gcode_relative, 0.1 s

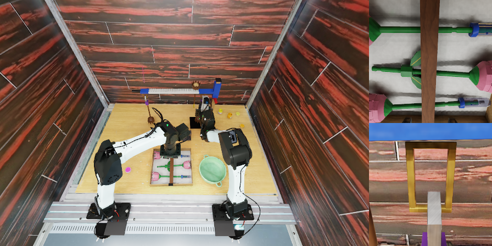R 577 -173 216, 100 5 8, 5 -100 -1, 18. L 242 9 121, 1 0 -100, 3 -100 1, 29. Camera -112 -47 859, 63 -2 -78, 0 -100 2

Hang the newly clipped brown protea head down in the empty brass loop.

T1 G91 G1 X0.0 Y0.0 Z0.0 A-0.1 B-0.2 C-0.1 S39.9
T2 G91 G1 X-0.3 Y0.1 Z-11.1 A0.0 B0.0 C0.0 S29.7
